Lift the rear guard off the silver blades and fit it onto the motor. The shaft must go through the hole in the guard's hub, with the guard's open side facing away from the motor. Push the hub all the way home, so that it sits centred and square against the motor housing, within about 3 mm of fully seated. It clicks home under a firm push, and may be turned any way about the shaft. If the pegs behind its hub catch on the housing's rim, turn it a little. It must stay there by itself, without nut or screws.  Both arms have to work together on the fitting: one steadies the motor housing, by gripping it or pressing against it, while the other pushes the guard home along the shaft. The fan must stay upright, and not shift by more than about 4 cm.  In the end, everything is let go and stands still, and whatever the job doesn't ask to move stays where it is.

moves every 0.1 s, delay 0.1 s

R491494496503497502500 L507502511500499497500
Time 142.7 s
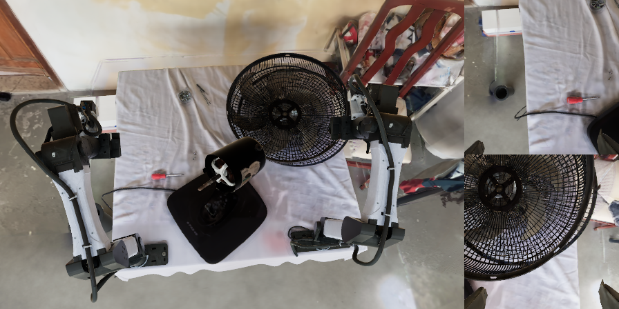C567 R590712360495590543600501509092 L416711345496587549600500508092

R483488492507494504500 L515505521500498494500
R467477481513488508500 L530509539499496489491
R454465473519484511500 L541511551499494486491
R448459465521480513500 L551512553499492484486
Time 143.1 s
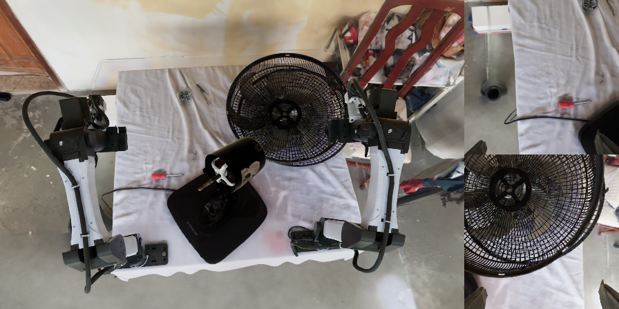C567 R585709357489587548599504515092 L423715353502589546600494507086

R448460462521479514500 L555512549498490483490
R451465459519477515500 L560512543498489483486
R452468456518476514500 L563512540497489483491
R454470451518475514500 L567515533496489484487
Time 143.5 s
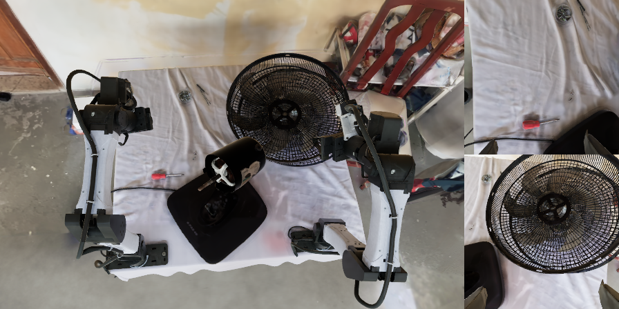C567 R571697344468572562593510536092 L441722369513590543597480512067

R457470447518474513500 L569516530495489484490
R462472443517474513500 L572518523494489485486
R464473440518473512500 L572518519494489485490
R467477438517472512500 L574520513493490486495
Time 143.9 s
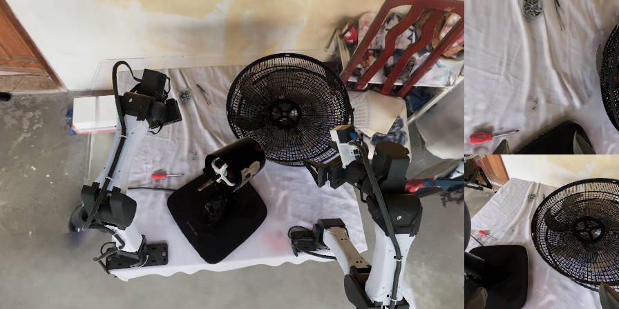C567 R560688326445553564580512558092 L464731377521590537593469521049

R471480435517472511500 L574520509493490487500
R477482432517472511500 L574522504492491488500
R482485429516473511500 L574523500492491488500
R489490436513477510500 L566520497493491489500
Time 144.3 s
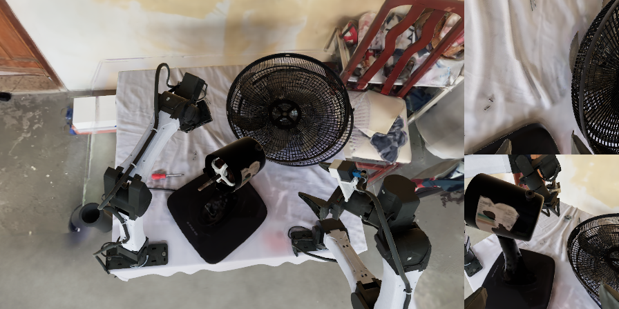C567 R553683306423535554559505580092 L487740379528591531588463529047

R492492443511479508500 L557517494493492491500
R494494455509482506500 L543510495495493492500
R496496465507486505500 L534505498497494493500
R497497478505491503500 L521500500498496495500
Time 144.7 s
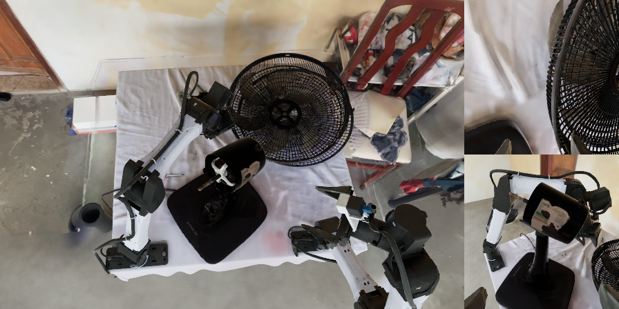C567 R551681290412523542543500590092 L504748377532591527584460537047

R498498485503494502500 L514498502499497496500
R499498491502496502500 L509497503500498497500
R499498492502497501500 L508496502
R500498493502497501500 L508496502
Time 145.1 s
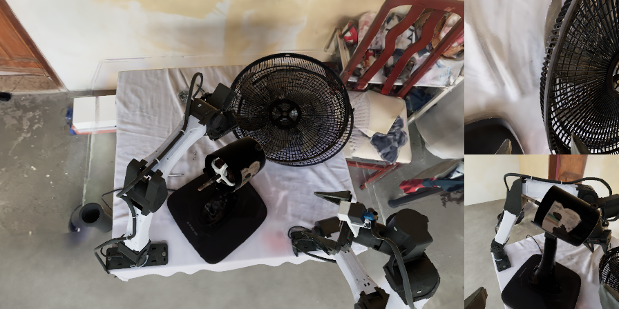C567 R551681287410521538539499592092 L506749376532591526582459541047

R500498493503498501500 L508496502
R500498493 L507498501
R500499495 L505499501
L503500501
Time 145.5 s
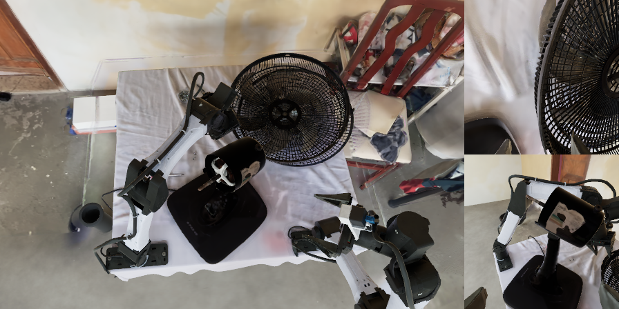C567 R551681285409520537537498593092 L508748377533590527581458541047

hold
hold
hold
L501507504
L502515508499500500500
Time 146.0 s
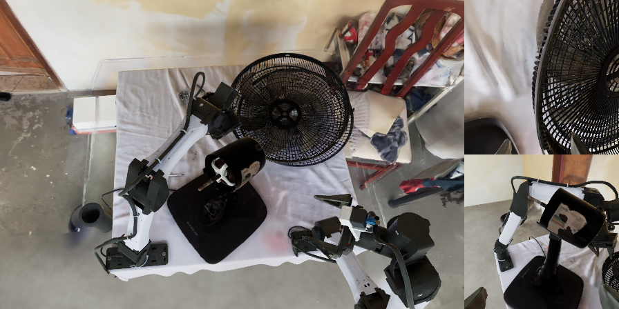C567 R551681285409519536537498593092 L508748377534590527581457540047

L503524509
L505530508
L504527507
L503525504
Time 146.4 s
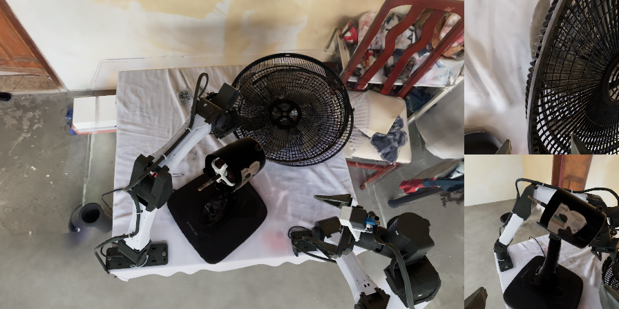C567 R551681285409519536537497593092 L511753381535589528580456540047

L501524500497500502500
L500524498497500502500
L499521496497500503500
L498518495497500503500
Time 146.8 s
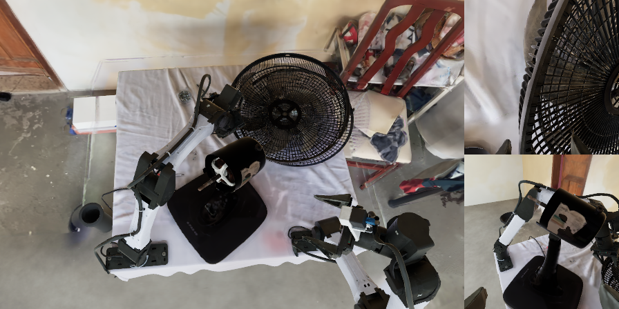C567 R551681285409519536537497593092 L513757383536589528580455539047

L497515495497500503500
L496513496497500502500
L495512496497500502500
L495511496497500502500
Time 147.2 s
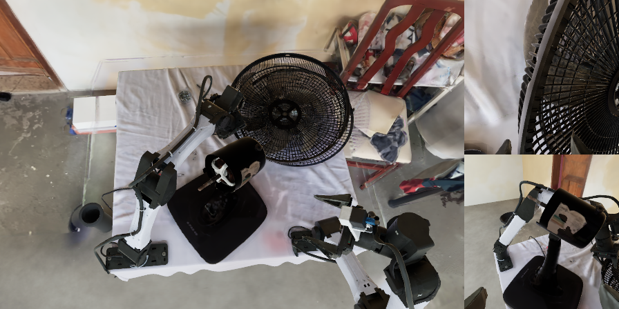C567 R551681285409519537537497593092 L514759383536589528580455539047

L495511496497500502500
L495511496497500502500
L495510496498500502500
L496507498
L497502500
L498499501
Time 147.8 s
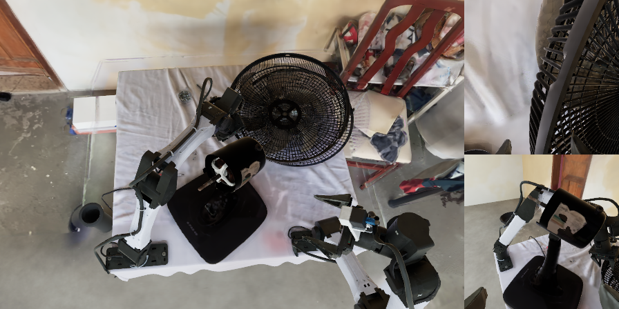C567 R551681285409519537537497593092 L513762382534590525581458541047

hold
hold
L500497501
L500497501
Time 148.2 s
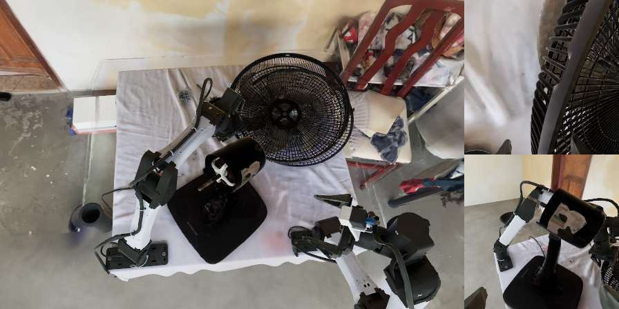C567 R551681285409519537537497593092 L513762382534591525581458541047

L500497501501500500460
L500497501501500500460
L500497501501500500478
L504491502501500497491
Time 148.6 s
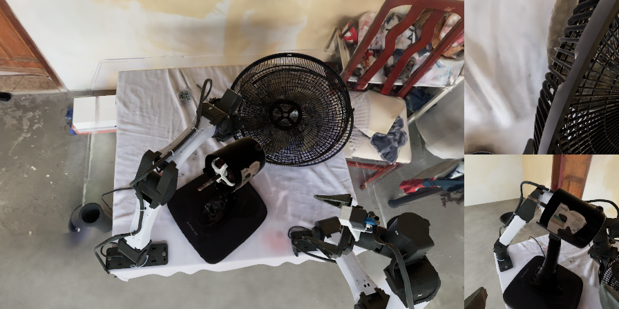C567 R551681285409519537537497593092 L511764381532592524582461541010

L505489502502500497491
L505489502502500497491
L505483502501500497491
L504478503501500497491
L505469503503499496492
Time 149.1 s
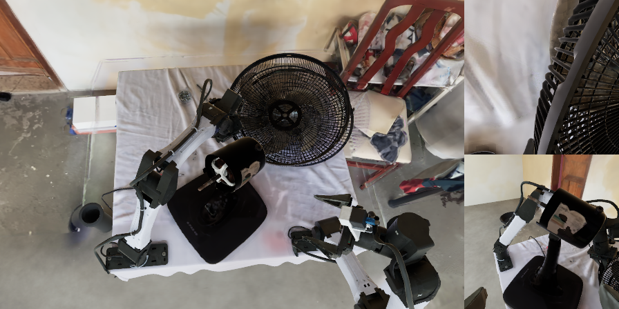C567 R551681285409519537537497593092 L511764381531592524583462541010

L507464506504499495491
L508453505508498494491
L509441507513498493491
L509433505517496492491
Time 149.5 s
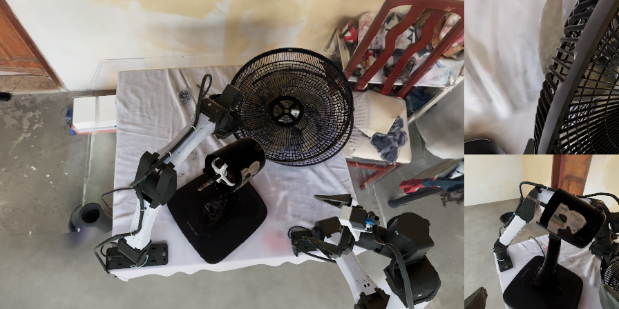C567 R551681285409519537537497593092 L512758382532591525582460541010

L509421503520496490492
L508426502518497490492
L505422499518497490492
L502423498517496490492
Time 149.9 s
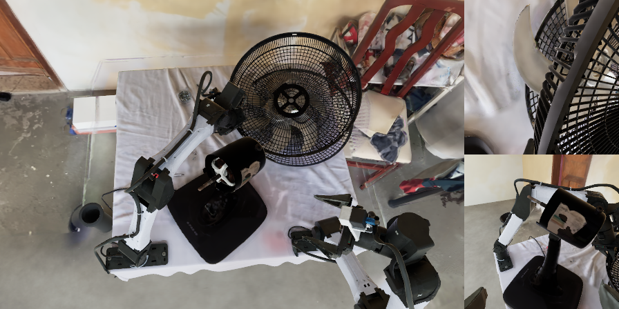C567 R551681285409519537537497593092 L514746383535586536579452538010

L502437499515496492492
L502447500512496493492
L501456500510497494492
L501462500508497495492
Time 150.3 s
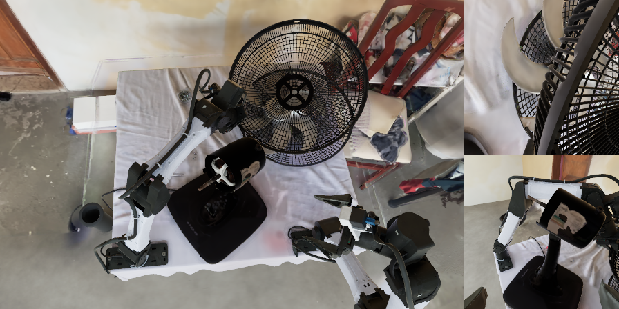C567 R551681285409519537537497593092 L514738382537583543577447536010

L500464500508498495492
L501464499508498495492
L501467499507499495492
L501473500505499495492
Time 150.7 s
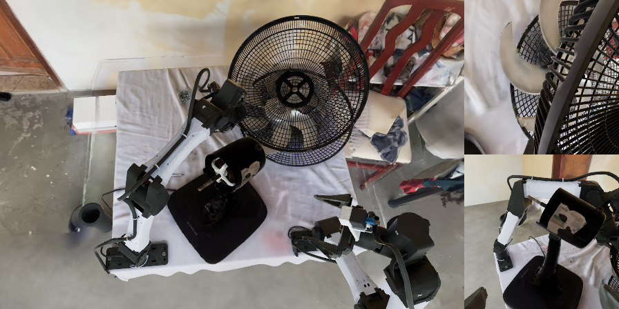C567 R551681285409519537537497593092 L514734382537581546576445535010

L501485501503499497492
L500498501
L500508501
L500511501
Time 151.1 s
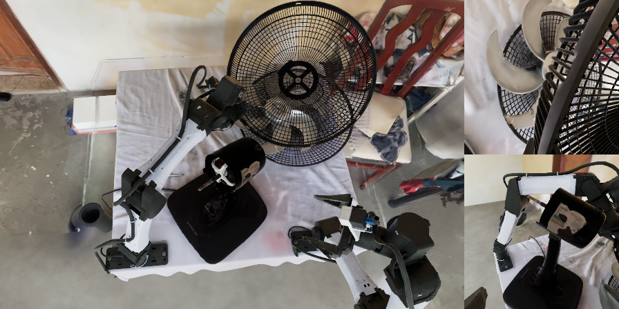C567 R551681285409519537537497593092 L514726383541576551573440532010

L500510500
L500510500
L500510500
L500510500
L500510500
L500510500
L500509500
L500509500
L501507501
L501506501
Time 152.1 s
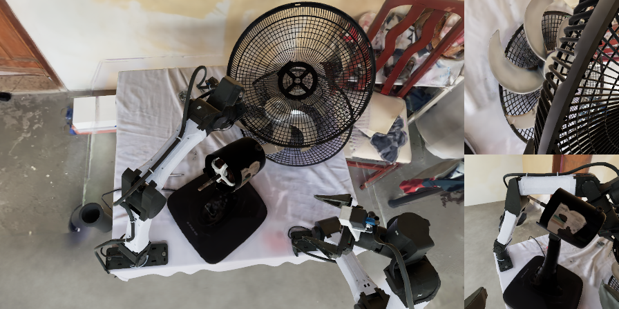C567 R551681285409519537537497593092 L514727382540577550573440533010

L501504501
L500502500
hold
hold
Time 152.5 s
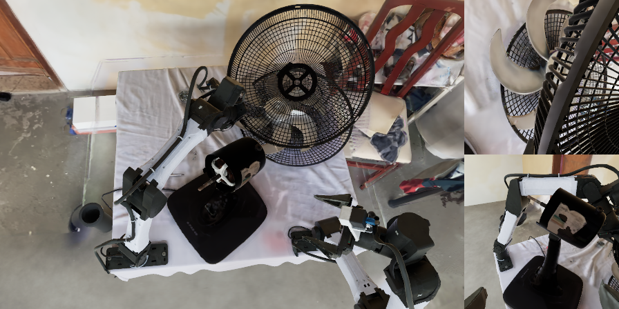C567 R551681285409519537537497593092 L514728383539578549574441533010

hold
L499488498503499498492
L499476497506498497492
L496453493511495494492
L493428489516493490492
L488408483520491486492
L483395479522490483492
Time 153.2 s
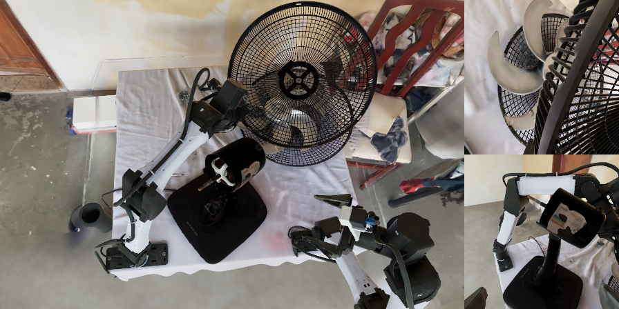C567 R551681285409519537537497593092 L515723381539574555572439532010

L479396473522490482492
L476405470519490483492
L474417466517490485492
L473425463515491486492
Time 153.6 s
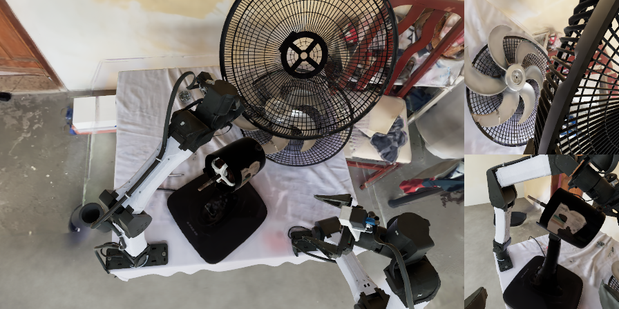C567 R551681285409519537537497593092 L512695373546554571559422522010

L471431456514492487492
L468433450513494487492
L464439443513496489492
L460445438512497491492
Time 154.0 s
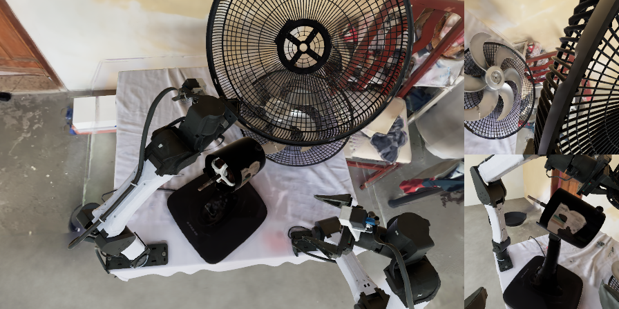C567 R551681285409519537537497593092 L508676359549539578549414512010

L456458435510499494492
L454468436509501496492
L449481439508502499492
L446489442508503502492
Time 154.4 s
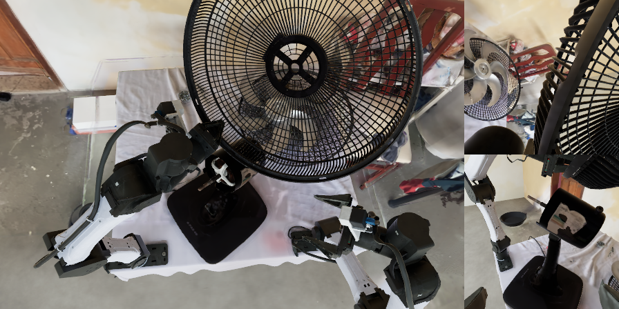C567 R551681285409519537537497593092 L498663335557528577544410501010

L441499448509504504492
L438504454510505505492
L433514464511506506492
L432520471511506507492
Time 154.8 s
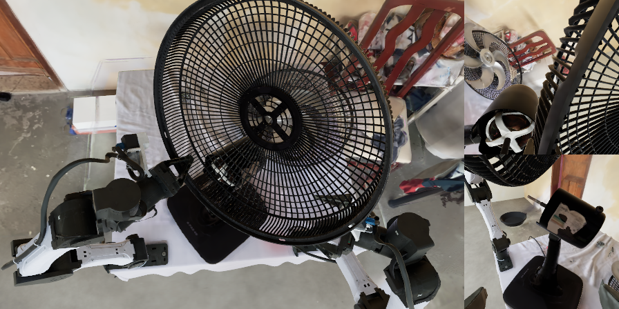C567 R551681285409519537537497593092 L481664314566525571546412488010

L433530482512507508492
L434534490513509508492
L439542508514506508492
L440546519514504507492
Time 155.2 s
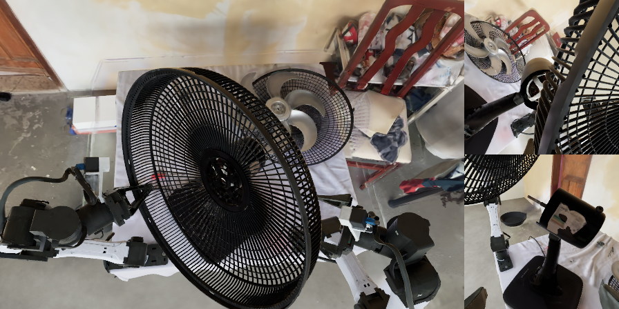C567 R551681285409519537537497593092 L459675303578523558548418467010

L449551527514506506492
L458555532515507505492
L473551534514504504492
L483545533513501503492
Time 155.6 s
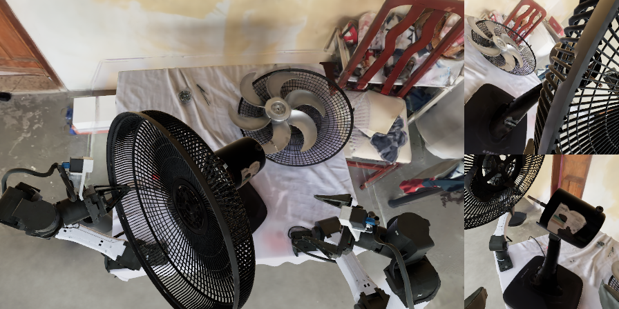C567 R551681285409519537537497593092 L444694308586521547546428448010

L494526524508494502492
L500512516504488501492
L502501510501485499492
L502498508499486498492
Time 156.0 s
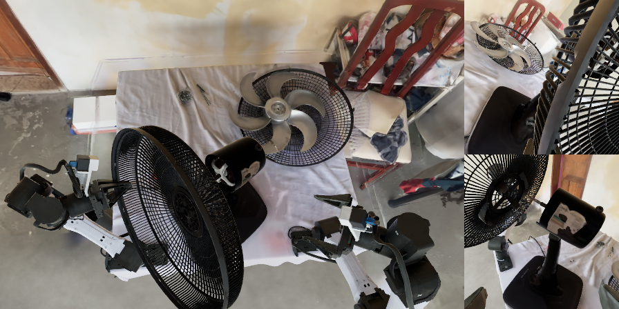C567 R551681285409519537537497593092 L442704313586520547548436440010

L500496507498488497492
L499496507498490498492
L499496506499491498492
L499497505499492499492
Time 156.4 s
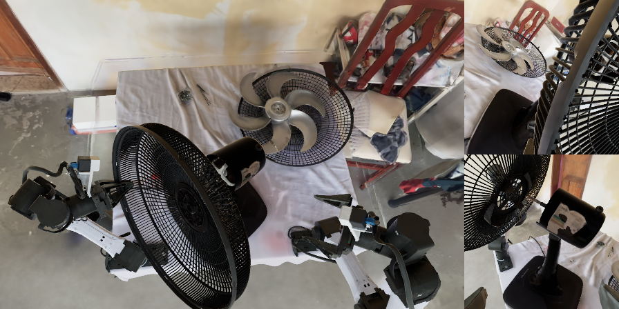C567 R551681285409519537537497593092 L443704314584520550550435443010

L499497504500492499492
L499497504500493499492
L500497504500494499492
L500498502500496500492
